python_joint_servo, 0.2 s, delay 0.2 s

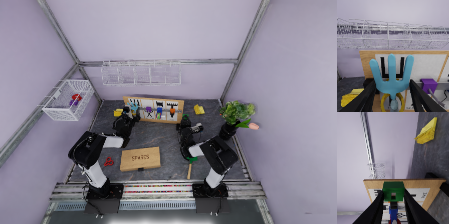R joints 31 97 30 68 37 90, 407 -184 174, 99 -11 0, 0 0 -100, 38. L joints -20 103 41 71 -13 2, 466 172 215, 99 -12 12, -12 -99 0, 65. Camera -120 -66 886, 63 0 -77, -1 -100 -1
right.servo_j([0.538, 1.699, 0.517, 1.180, 0.639, 1.578])
right.gripper.move(0.038)
left.servo_j([-0.347, 1.805, 0.709, 1.236, -0.232, 0.036])
left.gripper.move(0.065)

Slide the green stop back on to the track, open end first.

right.gripper.move(0.031)
left.servo_j([-0.346, 1.807, 0.691, 1.228, -0.231, 0.036])
left.gripper.move(0.058)
